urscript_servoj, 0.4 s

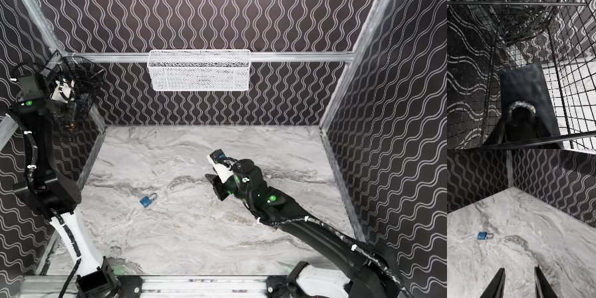R joints 44 69 53 -7 -2 -1, 289 -28 260, 64 65 -40, 71 -70 0, 32. L joints 22 126 143 -56 6 30, 544 509 313, 75 21 -63, -2 -94 -33, 32. Camera -121 -66 892, 63 0 -78, 0 -100 0
servoj([0.7615, 1.2009, 0.9185, -0.1263, -0.0328, -0.0225]) # right
rq_move(169) # right
servoj([0.3843, 2.1992, 2.4888, -0.9697, 0.0961, 0.5284]) # left
rq_move(168) # left

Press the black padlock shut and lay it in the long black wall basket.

rq_move(168) # right
servoj([0.3815, 2.2074, 2.4898, -0.9512, 0.1142, 0.5476]) # left
rq_move(255) # left
